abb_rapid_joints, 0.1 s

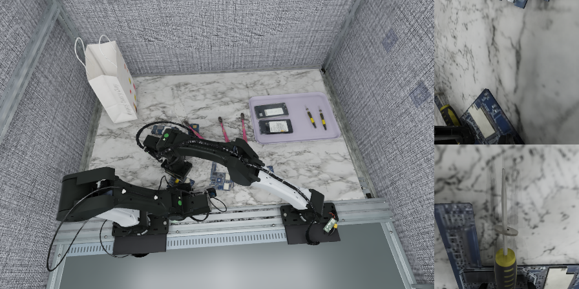R joints 67 155 145 -81 -8 98, 179 171 18, -14 4 -99, -51 -86 4, 26. L joints -84 78 21 -24 -39 2, 124 137 16, 63 -5 -77, -77 -14 -62, 0. Camera -169 23 902, 48 -1 -88, -6 -100 -2
T_ROB_R: MoveAbsJ [67.0,154.7,145.0,-81.0,-7.9,97.8], vmax, fine, tool0;
T_ROB_R: g_MoveTo 26.0;
T_ROB_L: MoveAbsJ [-83.5,78.4,21.0,-24.0,-38.8,2.3], vmax, fine, tool0;
T_ROB_L: g_MoveTo 0.0;

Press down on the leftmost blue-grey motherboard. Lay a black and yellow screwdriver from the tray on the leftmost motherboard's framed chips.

T_ROB_R: MoveAbsJ [66.8,151.3,142.0,-78.8,-7.9,97.6], vmax, fine, tool0;
T_ROB_R: g_MoveTo 27.3;
T_ROB_L: MoveAbsJ [-83.6,78.5,20.1,-24.1,-37.4,1.9], vmax, fine, tool0;
